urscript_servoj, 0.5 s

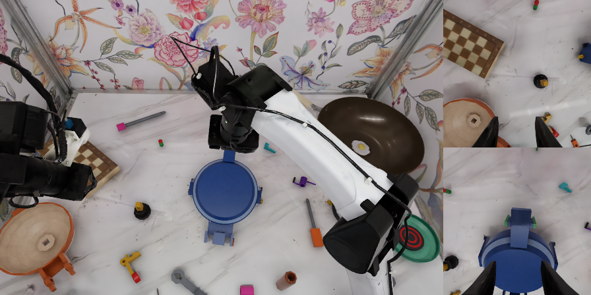R joints 41 124 132 -82 11 43, 373 -22 201, 34 3 -94, -6 -100 -5, 50. L joints -1 70 70 -66 4 8, 268 291 204, 41 -7 -91, -17 -99 0, 41. Camera 8 8 696, 58 -1 -81, 0 -100 1
servoj([0.7149, 2.1626, 2.3090, -1.4301, 0.1883, 0.7563]) # right
rq_move(121) # right
servoj([-0.0099, 1.2143, 1.2141, -1.1588, 0.0625, 0.1470]) # left
rq_move(146) # left

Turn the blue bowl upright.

servoj([0.7175, 2.2365, 2.3534, -1.4633, 0.2127, 0.8200]) # right
rq_move(118) # right
rq_move(147) # left
